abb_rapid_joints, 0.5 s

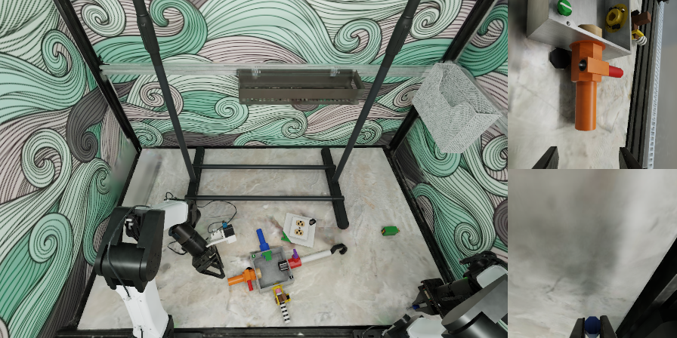R joints -56 78 35 -61 -6 24, 91 -408 37, -2 24 -97, -99 -14 -1, 9. L joints -6 109 57 -69 43 67, 192 166 57, -46 -64 -62, -68 -20 70, 45. Camera -52 74 844, 63 -1 -78, -1 -100 1
T_ROB_R: MoveAbsJ [-55.9,77.9,35.4,-61.1,-5.9,23.8], vmax, fine, tool0;
T_ROB_R: g_MoveTo 9.3;
T_ROB_L: MoveAbsJ [-6.0,109.5,57.3,-69.2,42.9,67.2], vmax, fine, tool0;
T_ROB_L: g_MoveTo 45.0;

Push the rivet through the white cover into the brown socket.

T_ROB_R: MoveAbsJ [-47.3,65.8,33.5,-65.6,-13.4,17.7], vmax, fine, tool0;
T_ROB_R: g_MoveTo 0.0;
T_ROB_L: g_MoveTo 44.6;
